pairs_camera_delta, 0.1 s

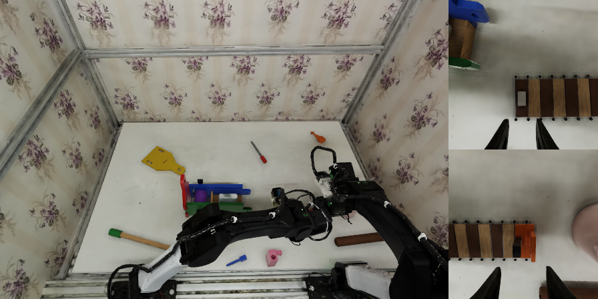R 345 213 856, -5 43 90, 99 -12 11, 48. L 176 250 839, -8 17 98, 99 -12 11, 29. Camera 875, 0 -64 -77

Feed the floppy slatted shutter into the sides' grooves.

R: position x=+0 y=+0 z=+0 rotation rx=+0.1 ry=+0.0 rz=+0.0 grip=+1 | L: position x=+0 y=+0 z=+1 rotation rx=+0.2 ry=+0.2 rz=+0.0 grip=-1
